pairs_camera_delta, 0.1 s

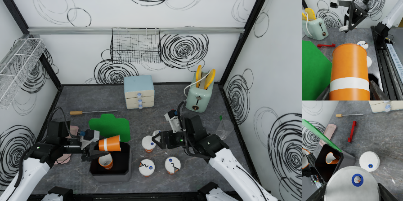R 43 160 745, -70 11 70, 71 0 71, 74. L -183 182 699, 93 10 36, 14 80 -59, 53. Camera 895, 1 -63 -77

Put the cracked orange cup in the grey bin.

R: position x=+6 y=+5 z=+31 rotation rx=+6.6 ry=-4.4 rz=-11.7 grip=-14 | L: position x=-18 y=+24 z=+6 rotation rx=-4.7 ry=-7.7 rz=+9.4 grip=-23
